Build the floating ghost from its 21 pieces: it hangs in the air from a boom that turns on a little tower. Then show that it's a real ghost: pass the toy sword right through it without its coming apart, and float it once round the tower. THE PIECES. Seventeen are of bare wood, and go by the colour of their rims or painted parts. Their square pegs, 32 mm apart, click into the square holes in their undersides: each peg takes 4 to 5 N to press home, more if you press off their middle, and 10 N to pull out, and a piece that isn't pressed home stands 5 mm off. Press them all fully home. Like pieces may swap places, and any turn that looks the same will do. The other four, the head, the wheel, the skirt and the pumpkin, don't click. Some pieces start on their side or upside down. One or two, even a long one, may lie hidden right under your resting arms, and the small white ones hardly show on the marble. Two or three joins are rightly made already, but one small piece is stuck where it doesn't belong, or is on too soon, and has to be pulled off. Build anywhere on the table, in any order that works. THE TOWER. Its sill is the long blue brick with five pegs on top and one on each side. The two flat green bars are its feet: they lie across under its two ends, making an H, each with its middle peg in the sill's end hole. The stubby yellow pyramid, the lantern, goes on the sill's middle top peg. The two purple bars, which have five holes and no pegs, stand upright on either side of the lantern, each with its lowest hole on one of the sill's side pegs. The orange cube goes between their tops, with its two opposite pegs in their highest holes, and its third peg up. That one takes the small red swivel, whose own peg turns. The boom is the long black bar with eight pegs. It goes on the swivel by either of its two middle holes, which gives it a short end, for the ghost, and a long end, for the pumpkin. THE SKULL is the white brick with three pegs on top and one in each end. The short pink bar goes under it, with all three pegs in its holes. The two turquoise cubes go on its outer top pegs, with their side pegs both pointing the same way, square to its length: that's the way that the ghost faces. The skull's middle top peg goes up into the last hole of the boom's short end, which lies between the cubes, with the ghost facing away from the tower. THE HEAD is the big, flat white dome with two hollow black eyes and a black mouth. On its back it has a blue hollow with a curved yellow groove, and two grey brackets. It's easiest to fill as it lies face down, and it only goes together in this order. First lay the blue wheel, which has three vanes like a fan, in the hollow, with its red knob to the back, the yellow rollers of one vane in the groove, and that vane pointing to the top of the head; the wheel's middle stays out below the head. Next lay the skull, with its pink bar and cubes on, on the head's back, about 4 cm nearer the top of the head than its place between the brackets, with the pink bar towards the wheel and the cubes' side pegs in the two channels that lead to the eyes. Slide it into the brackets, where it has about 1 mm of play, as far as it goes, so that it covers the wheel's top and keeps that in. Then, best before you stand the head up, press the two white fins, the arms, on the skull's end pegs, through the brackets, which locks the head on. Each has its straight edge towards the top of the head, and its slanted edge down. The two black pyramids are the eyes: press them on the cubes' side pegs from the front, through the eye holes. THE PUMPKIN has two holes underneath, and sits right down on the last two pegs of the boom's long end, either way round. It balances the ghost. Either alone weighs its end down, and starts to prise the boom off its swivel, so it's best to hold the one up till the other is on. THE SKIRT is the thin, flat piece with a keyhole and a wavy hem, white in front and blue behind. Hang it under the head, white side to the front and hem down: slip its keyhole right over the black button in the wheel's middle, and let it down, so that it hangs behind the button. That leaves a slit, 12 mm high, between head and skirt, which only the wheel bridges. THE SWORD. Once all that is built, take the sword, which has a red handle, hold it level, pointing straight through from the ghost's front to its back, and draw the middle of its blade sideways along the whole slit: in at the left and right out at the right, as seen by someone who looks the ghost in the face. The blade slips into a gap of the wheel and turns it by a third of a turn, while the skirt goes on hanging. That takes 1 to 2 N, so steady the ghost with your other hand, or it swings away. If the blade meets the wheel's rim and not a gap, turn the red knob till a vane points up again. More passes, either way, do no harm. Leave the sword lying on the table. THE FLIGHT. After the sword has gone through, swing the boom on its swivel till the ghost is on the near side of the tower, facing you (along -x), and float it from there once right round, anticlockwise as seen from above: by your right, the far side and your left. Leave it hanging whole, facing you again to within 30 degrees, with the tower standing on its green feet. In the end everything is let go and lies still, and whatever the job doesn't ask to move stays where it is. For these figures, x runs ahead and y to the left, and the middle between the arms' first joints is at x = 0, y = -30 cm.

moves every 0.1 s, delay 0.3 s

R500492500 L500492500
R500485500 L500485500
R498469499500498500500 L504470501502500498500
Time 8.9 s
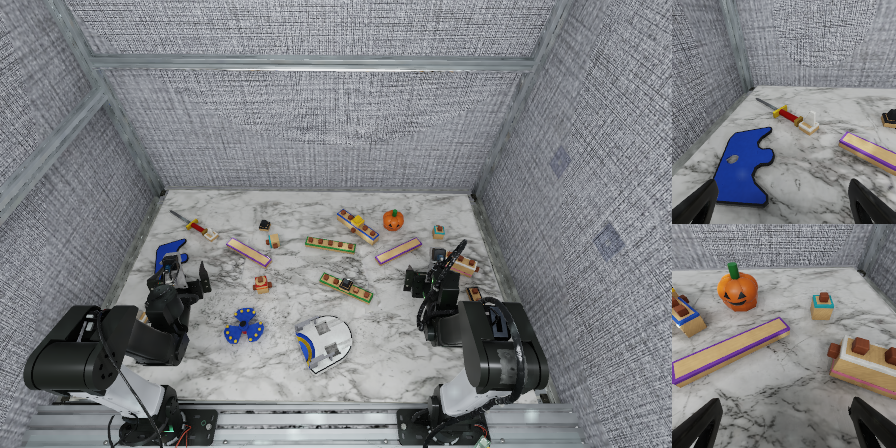C550 R565703377507539592600498493093 L398692371476516596597509522093

R496455501501496499500 L508459503503501496500
R489456500499491498460 L519462505503501490461
R483468496495485497460 L528472505503502485461
R476488490490480496480 L535486505501503480480
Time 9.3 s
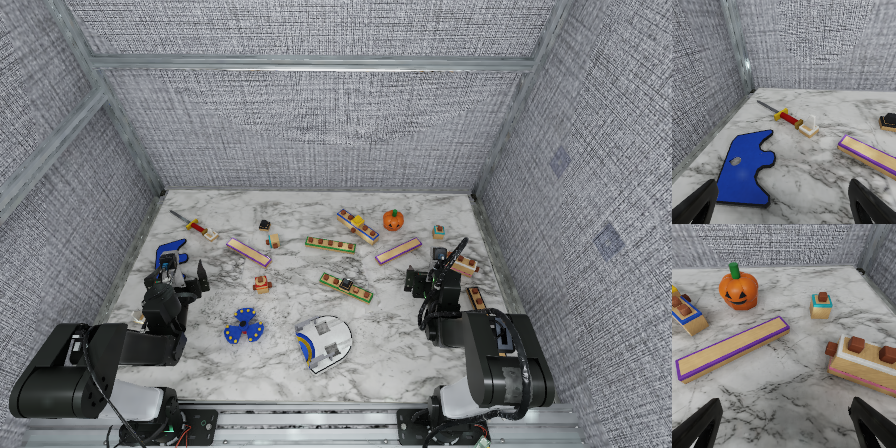C550 R565699376507540591600498494093 L398687370477515596597508522093

R472499487489476495500 L535489504502501477500
R477501490492481497500 L521487504503499482500
R476498491494479497500 L521479504506498480500
R473495492496477497500 L523474505507498478500
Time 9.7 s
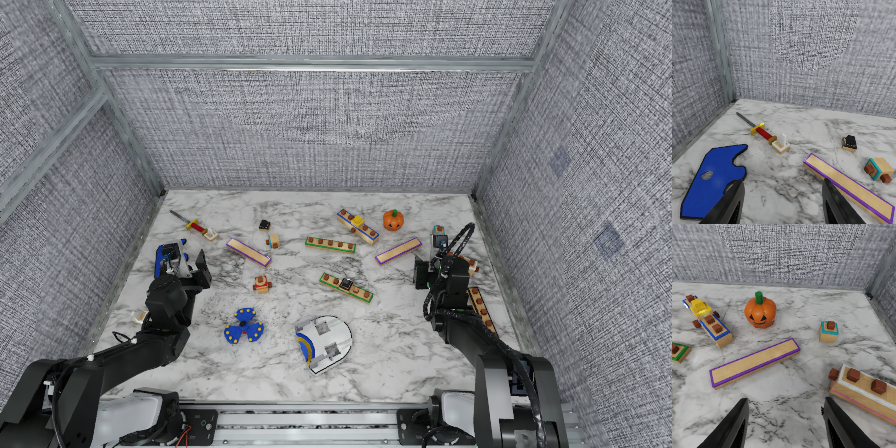C550 R561688376496541591600496506054 L409678372484514598598494516055

R469492492498474498500 L534470506508500475500
R466492491499472498500 L538468506509501473500
R464497489500471499500 L535470506508500472500
R463500489500470500500 L534474506506500472500
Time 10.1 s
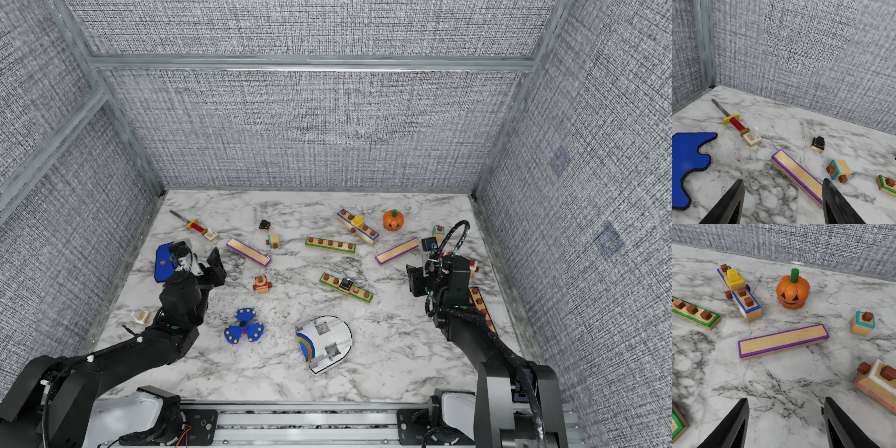C550 R555691372480550584596495526054 L419676372490515598596476514055

R463506488500470501500 L535476507504500472500
R462509488500469502500 L535476506504501471500
R461511488502469504500 L535476506503501471500
R461513488504469505500 L535477506503501471500
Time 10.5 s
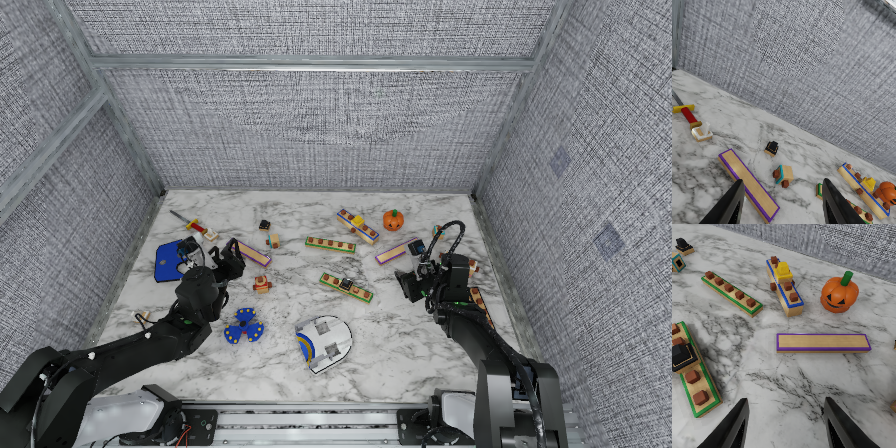C550 R546693369461553575587495549054 L433669374498510599587451507055

R462514489506471506500 L534477506502501473500
R464512490507473507500 L530479506502501475500
R470509490507477507500 L523481505501501479500
R475508490507481506500 L517484504501500483500
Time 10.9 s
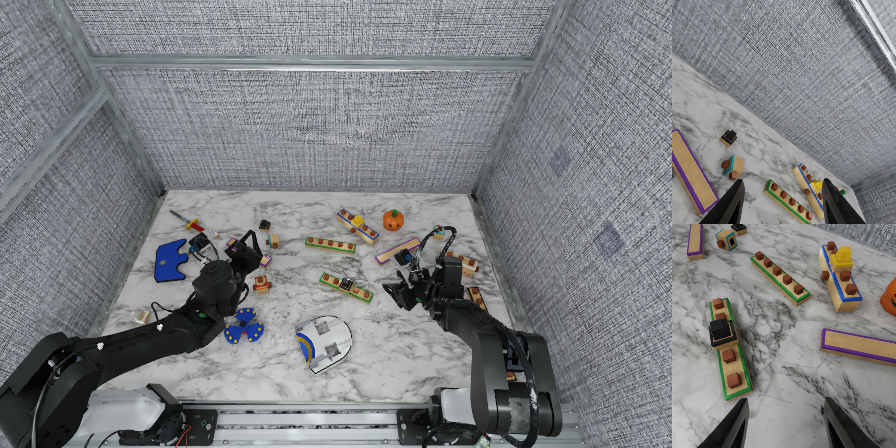C550 R537701365441554560571499570054 L445664375504508600571430502055

R479506490506484506500 L514486503501500487500
R482506491505487505500 L512488503501500489500
R485505491504489505500 L511489503501500491500
R486504492503490505500 L509488504501500492500
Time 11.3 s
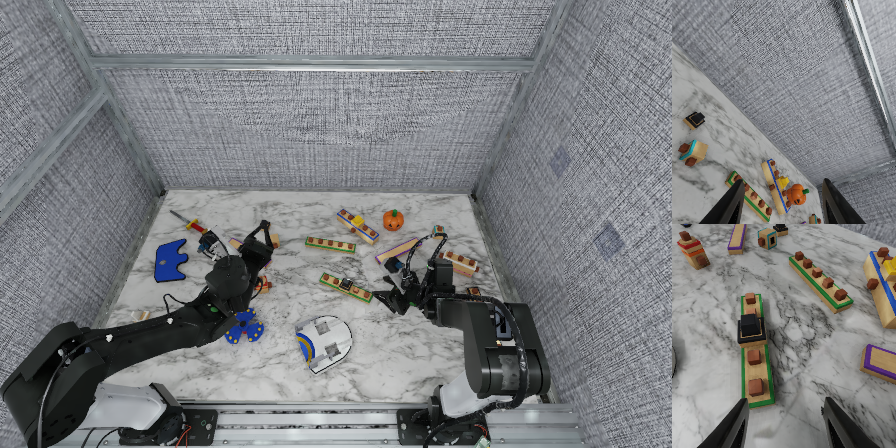C550 R530706364429550550557500582054 L453660376508506600556417500055

R488503492502491504500 L508488503501500494500
R489503492502492504500 L506489503501500495500
R489504492502492504500 L506490503501500496500
R489505492501492504500 L506491503501500496500
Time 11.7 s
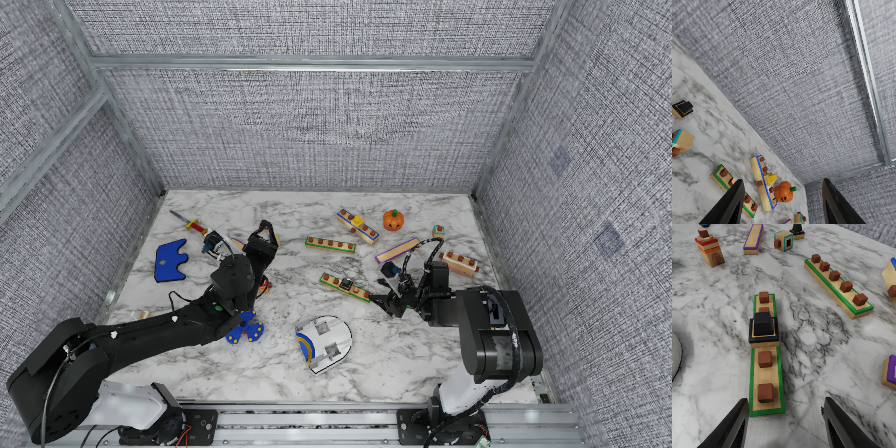C550 R527709363424547546551499586054 L456659376510505599550413500055

R490504491500493504500 L505491502501500497500
R492501492500494503500 L504491502
R493499493500495503500 L503491502
R493499492500496503500 L502491502
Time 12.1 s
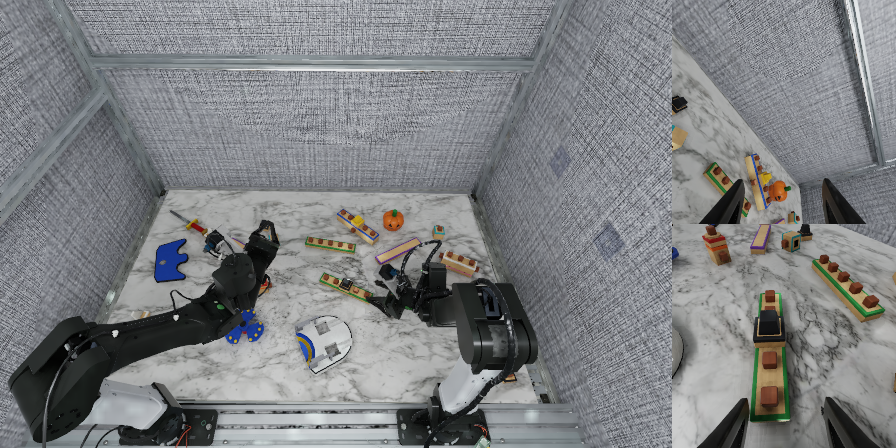C550 R526711363422545544548498588054 L457658376510505599547412500055

R494499493500496503500 L502491502
R494500492499496503500 L502491502
R494500492499496503500 L502491502
R494500492498496503500 L502491502
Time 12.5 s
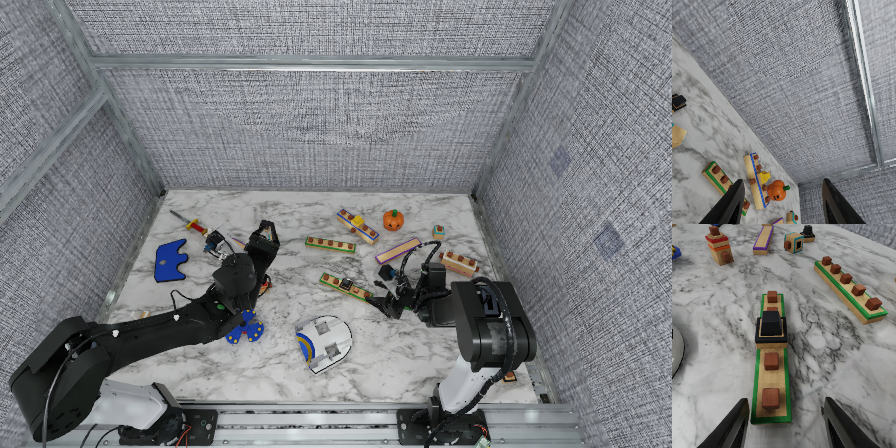C550 R525711363422544543547497588054 L458658376510505599546411500055

R494500492498496503500 L502492502
R494501492498496503500 L501495501
R494501492498496503500
R494501492498496503500
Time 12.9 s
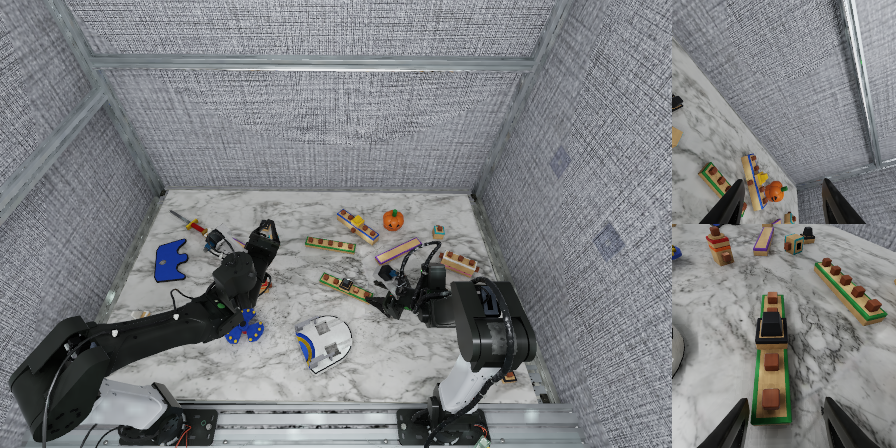C550 R525711363421544544547496588054 L458657377510504599545411499055

R494501492498496503500
R494501492498496503500
R495500493498497502500
R497500495
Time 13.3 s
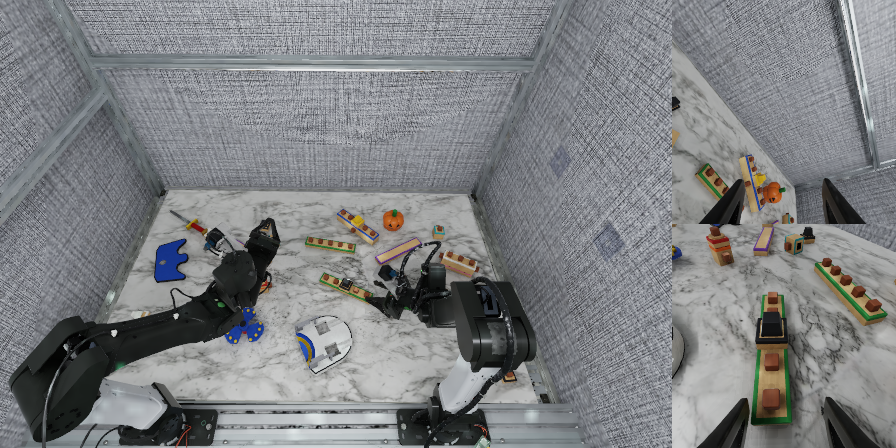C550 R525711362421544543547497588054 L458656377510504599545411499055

R499500497
R500500498
R500501498
R500501498
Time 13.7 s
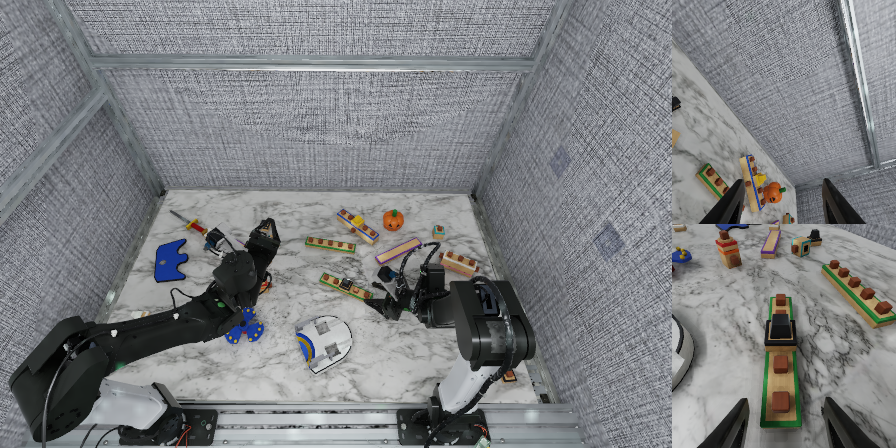C550 R524711361419543541545498590054 L458656377510504599545411499055

hold
R500501498
R500501498
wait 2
R493504501
R486507503499499500500
R488506504
R490505509
R492502515502503500500
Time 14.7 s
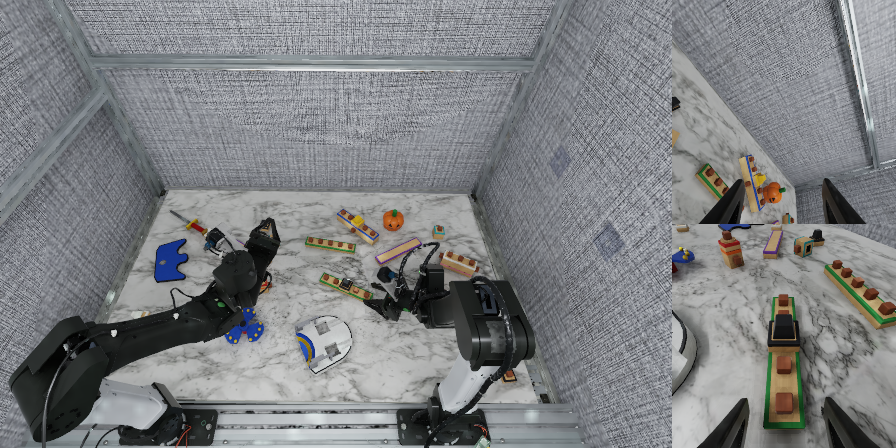C550 R523711360418543539543499590054 L458656377510504599545411499055

R491503516503503499500
R492502517503504499500
R495498519504504499500
R496496520505504499500
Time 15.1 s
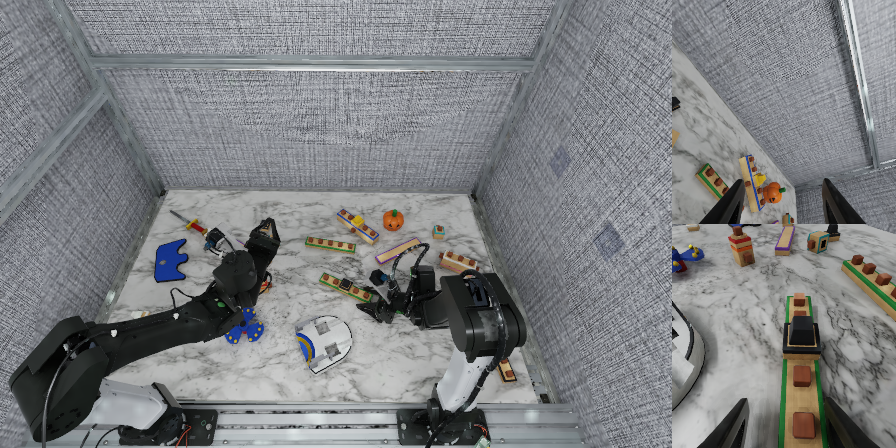C550 R518715359417543535540502592054 L458656377510504599545411499055

R495497520505504499500
R494498519504504499500
R495498519504504499500
R498496518504505499500
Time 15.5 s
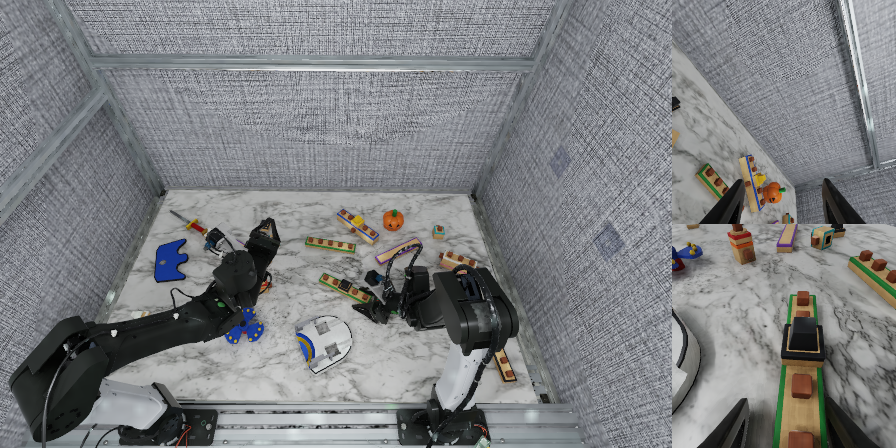C550 R515716360417543534539503592054 L458656377510504599545411499055

R501496516504505499500
R502496515503505499500
R502496514503504499500
R502497513503504499500
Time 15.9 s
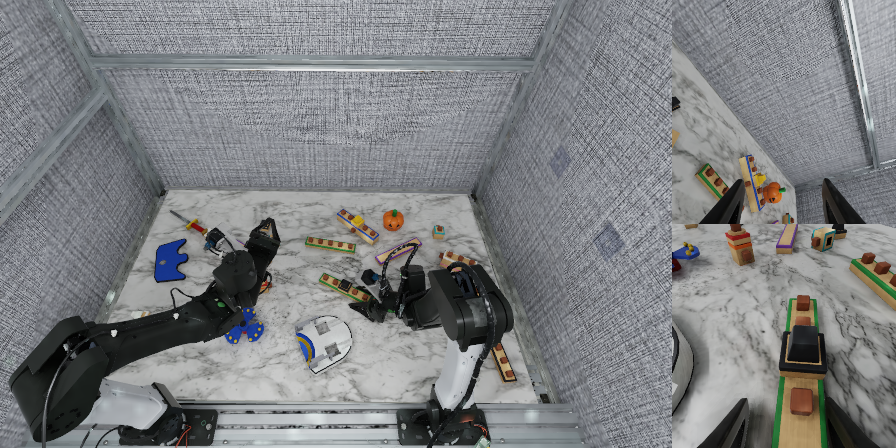C550 R513717361417543535539502592054 L458656377510504599545411499055

R502497513503504499500
R502497513503504499500
R502497513503504499500
R502497513503504499500
R502497513503504499500
R501496512503503499500
R501496509503502500500
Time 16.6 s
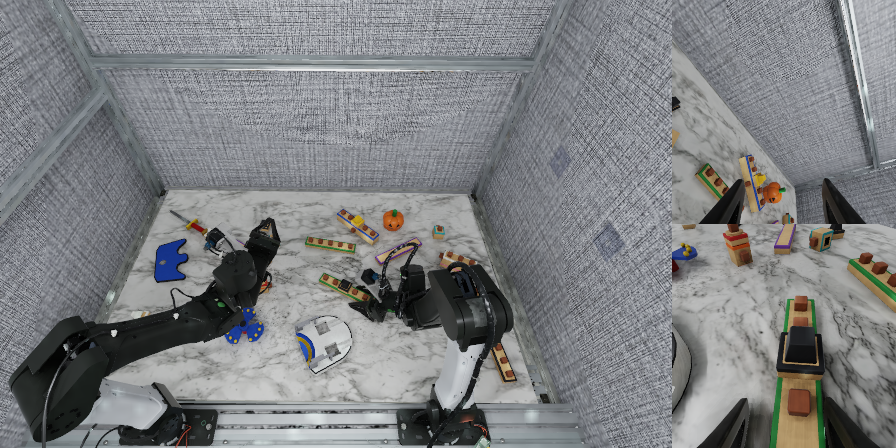C550 R514717361417543535540502592054 L458656377510504599545411499055

R500498505
R500499502
hold
hold
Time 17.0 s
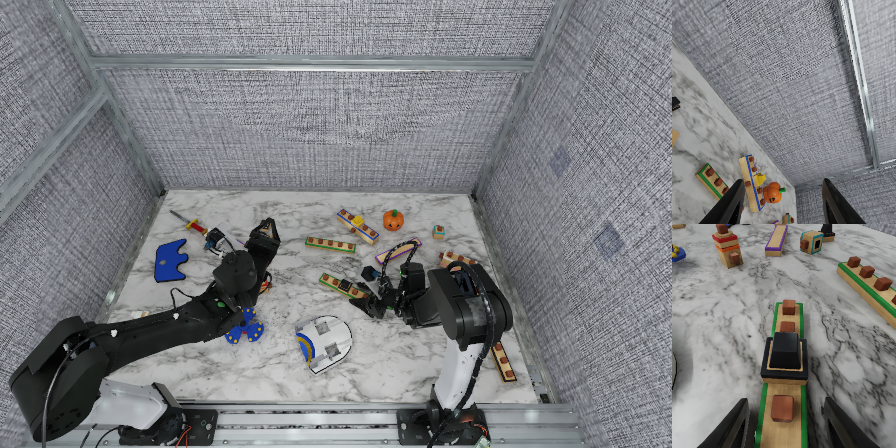C550 R514716364418543538542500591054 L458656377510504599545411499055

hold
hold
R500499501500500500460
R500500501500500500460
R500500501500500500467
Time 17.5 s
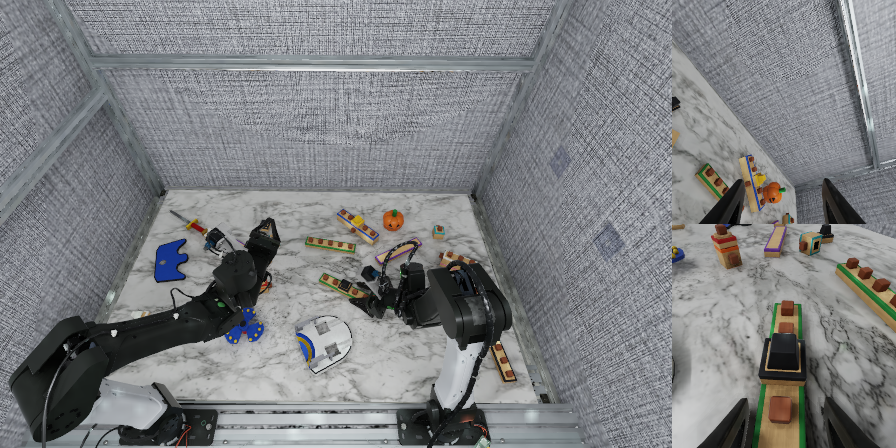C550 R514716364418542539543500590054 L458656377510504599545411499055

R500499501500500500470
R500500501500500500470
R500500501500500500470
hold
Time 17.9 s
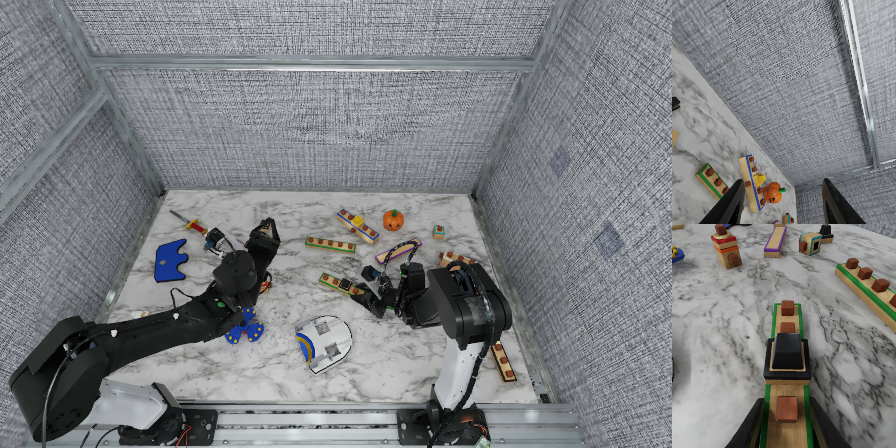C550 R514716364418542539543499590030 L458656377510504599545411499055

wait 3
R500493500 L497502491500502498500
R500487500 L495504482500505497500
R499478499503499498490 L491507468499511494500
R498469499506499497490 L489510458499515492500
R497469499507499497490 L492509462498516492500
R494470498512497493490 L499514463497519491500
R492473497516497490490 L505520464495523490500
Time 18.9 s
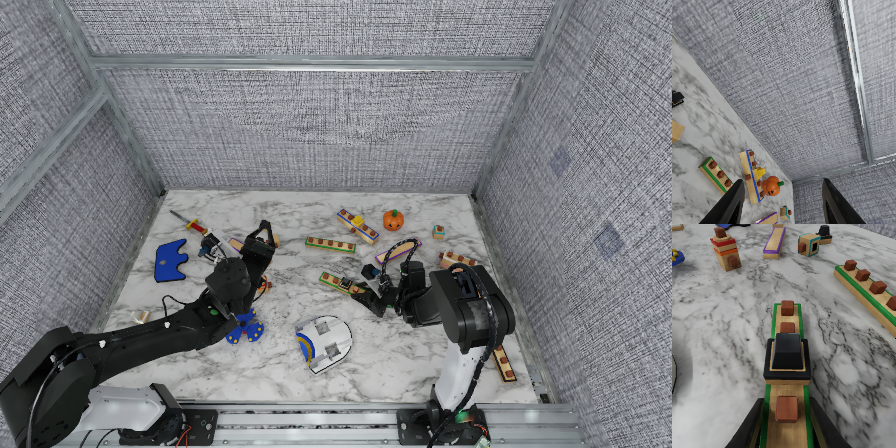C550 R514713365419543539543499590030 L456657371514503599542409497055

R490472497521497487490 L509526464494526489500
R491471498525497487490 L513524468494527489500
R492473499526498486490 L521522474493528488500
R494475499526499486490 L526521479493529488500
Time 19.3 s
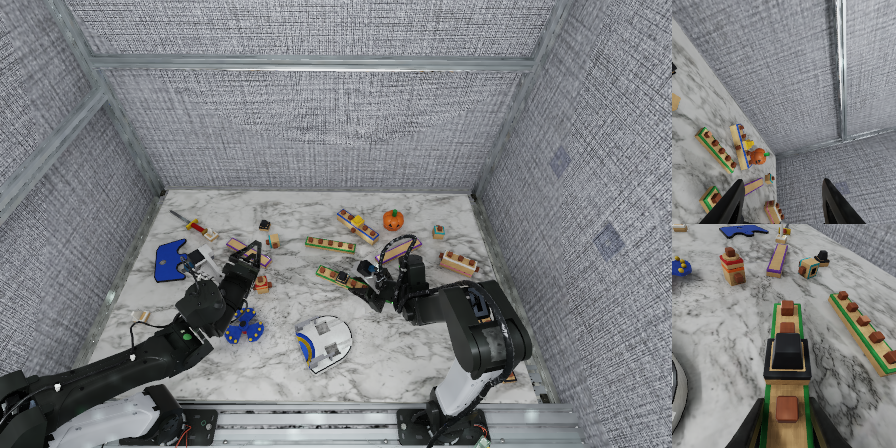C550 R511704364420543542540486590030 L454658360531501595530405491055

R494477498526499485490 L531517485493530487500
R495477497526500485490 L534514490494530487500
R495478497526500485490 L538510496495529487500
R495479497527501486490 L539503500497528487500
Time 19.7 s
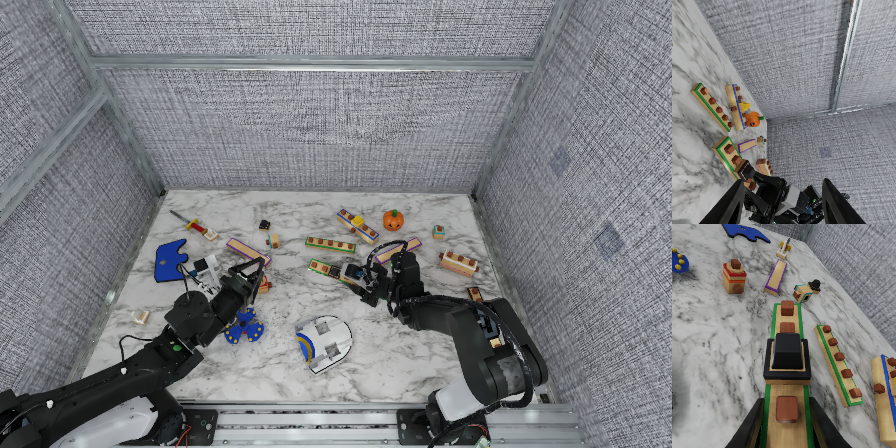C550 R507695365423540550533458585030 L458665354553504585518402493055

R496479498527502486490 L535492503500523487500
R496478499528503487490 L531479506504519487500
R495472502531503488490 L521473503507513488500
R494468503532504489490 L512478500507509491500
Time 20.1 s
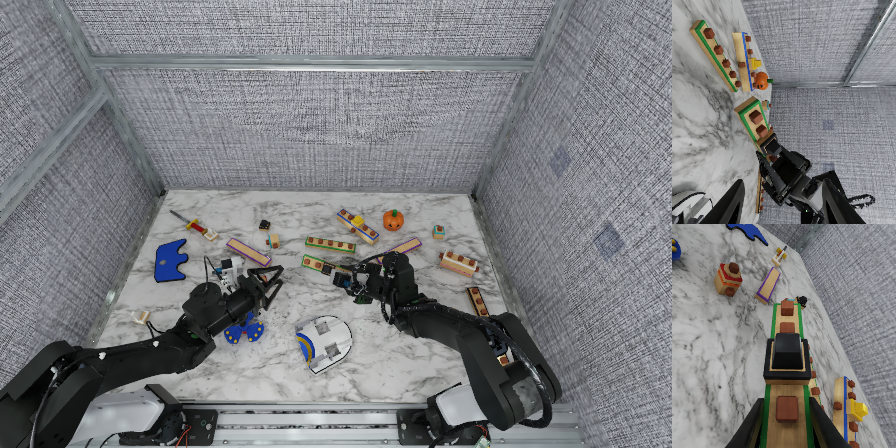C550 R503689364427537557524435572030 L469676356571511569511401505055

R494466503533505490490 L504483497506506494500
R494464502534505490490 L501486497505504496500
R495464503533506491490 L500488498504502497500
R497465503531507493490 L500489499504502497500
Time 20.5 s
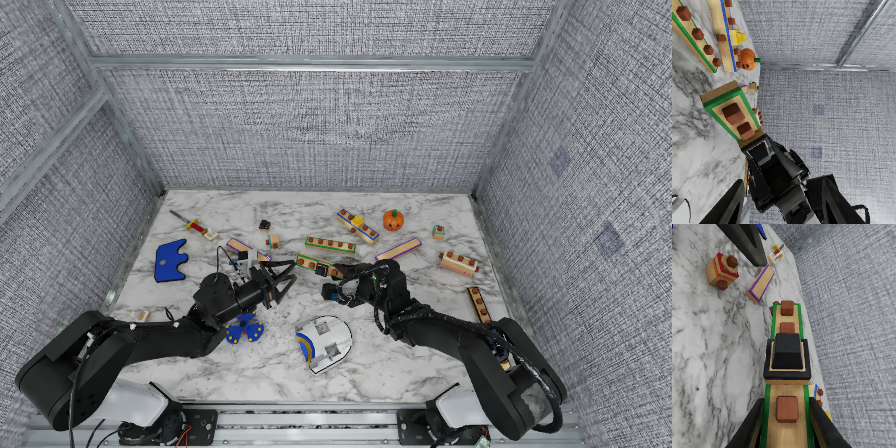C550 R499685363431532565513418555030 L476674358580504560503400503055

R499469504526507495490 L499489499504502497500
R501474503523507496490 L499489499504502497500
R501479503520507496490 L499490499503501497500
R500481502519506497490 L499490499503501497500
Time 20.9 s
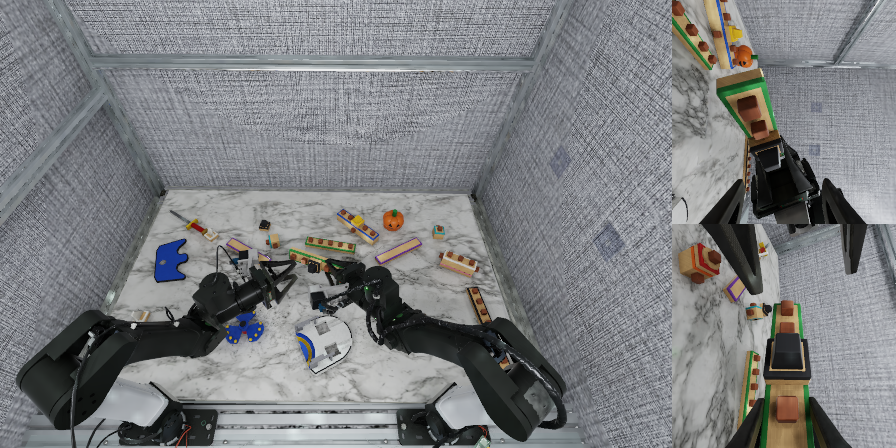C550 R495679363435521573505405532030 L476673357580503559502400502055

R500481501518506498490 L499490499503501497500
R502483501515505499490 L499490499504501498500
R502482500514505500490 L499490499504501498500
R502482500515505500490 L499490499504501498500
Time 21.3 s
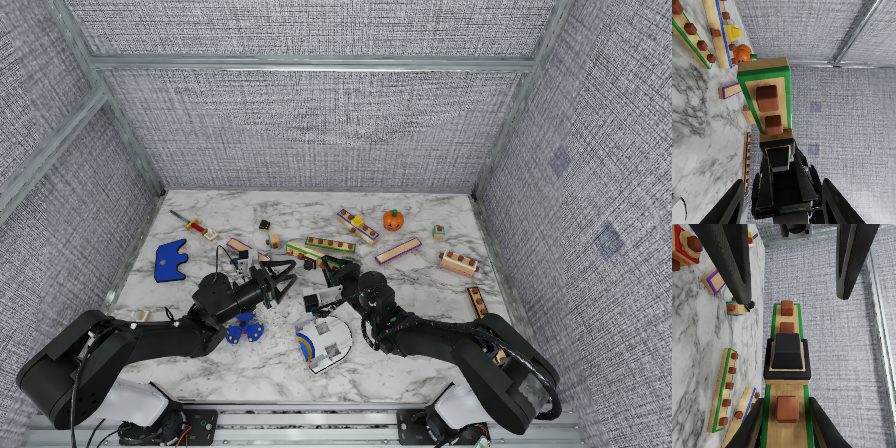C550 R493676363438513577500401517030 L476673357581503559502400503055

R502484499512504500490 L499490499504501498500
R504486499509504501490 L499490499504501498500
R505486499507503502490 L499490499504501498500
R505487499506502503490 L499490499504501498500
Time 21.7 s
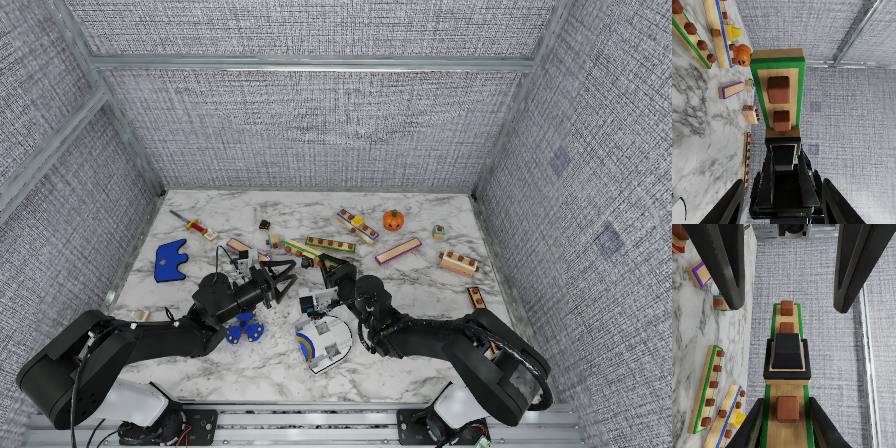C550 R491674364440508580497400507030 L476673357581503559501400503055

R504488498506502503490 L499491500503501498500
R504489498505502503490 L500493499
R504490498505502502490 L500495499
R504491498504501502490 L500496499
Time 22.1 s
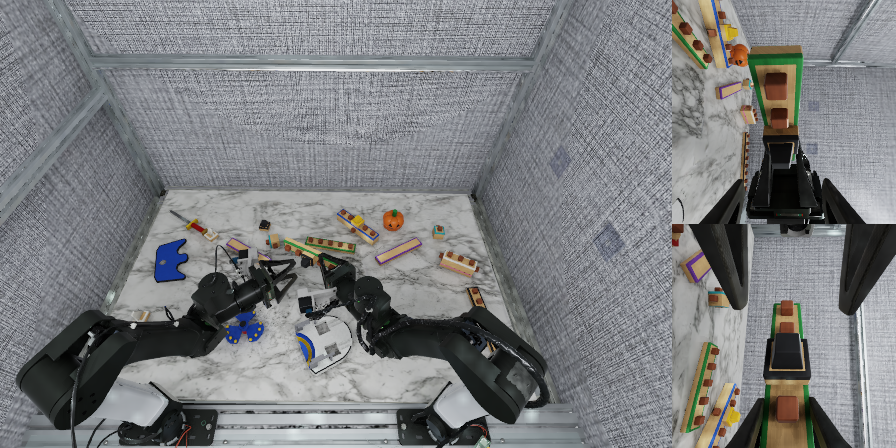C550 R492673364441506581496400504030 L476672357581501559501400501055

R504491498504501502490 L500496499
R504491498504501502490 L500496499
R504491498504501502490 L500496499
R504491498504501502490 L500497499
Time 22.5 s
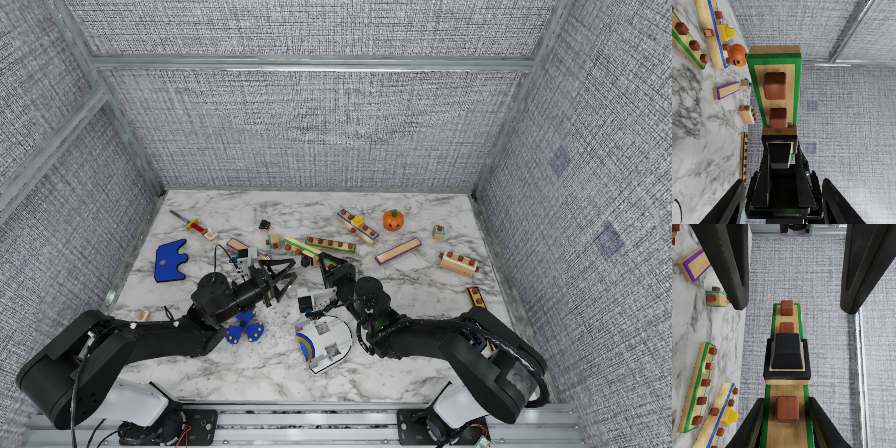C550 R492673364442505581496400504030 L476671357581500559500400501055

R504491498504501502490 L500497499
R504491498504501502490 L500497499
R503491499503501502490 L500497499
R502492499503501502490 L500497499
R502492499502501502490 L500497500
R502493499 L500497500
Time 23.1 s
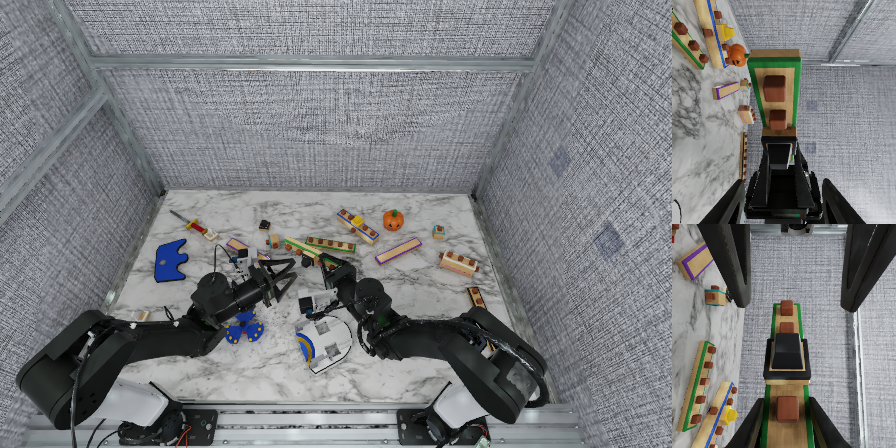C550 R492673364442504581496400502031 L476671357581500559500400500055

R501494499 L500498500
R501494499 L500498500
R501494499
R501494499
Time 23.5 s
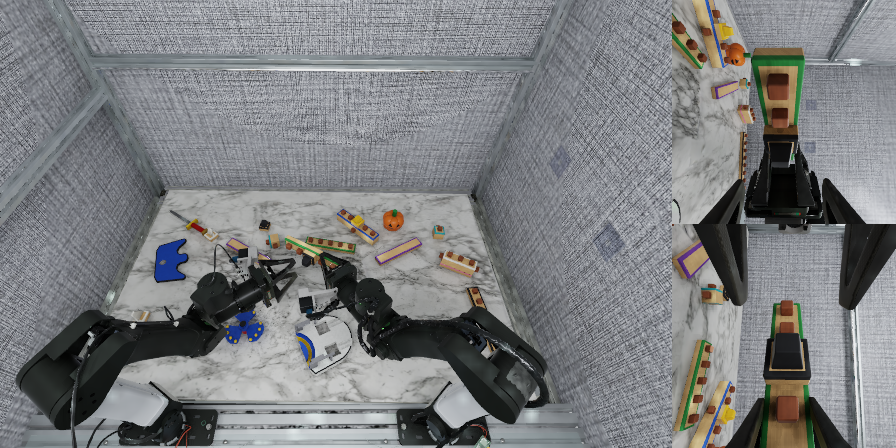C550 R492672364442503582496400502031 L476671357581500558500400500055

R501494499
R501494499
R501494499
R501495499
R500497499
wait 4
